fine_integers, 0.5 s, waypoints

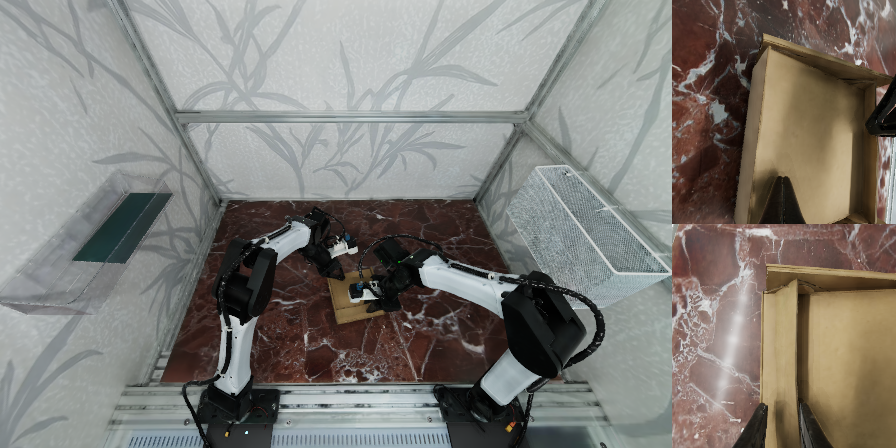R 236 -41 71, -14 49 -86, 98 20 -5, 20. L 336 40 64, -25 -61 -75, -83 -27 49, 0. Camera -49 60 798, 64 0 -77, -1 -100 0
23606,-4088,7057,-17104,-20582,-4093,1992,33578,4036,6419,20639,-12842,1511,0

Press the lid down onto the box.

23523,-4095,6090,-17152,-20524,-3844,1958,32919,4677,4837,20940,-12736,770,0
